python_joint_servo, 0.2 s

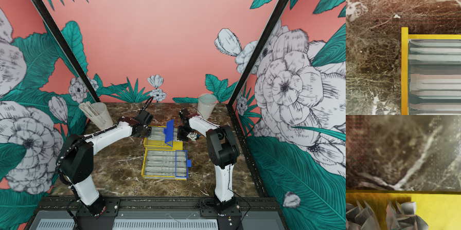R joints 21 119 86 -48 -18 116, 373 -105 30, 1 33 -94, -100 6 1, 8. L joints -31 107 79 -40 -11 -26, 384 109 82, 40 -2 -91, -5 -100 0, 16. Camera -52 -61 799, 64 -1 -77, 0 -100 1
right.servo_j([0.368, 2.083, 1.496, -0.840, -0.307, 2.022])
right.gripper.move(0.008)
left.servo_j([-0.546, 1.876, 1.373, -0.697, -0.200, -0.460])
left.gripper.move(0.016)

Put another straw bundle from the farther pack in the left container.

right.gripper.move(0.000)
left.gripper.move(0.011)
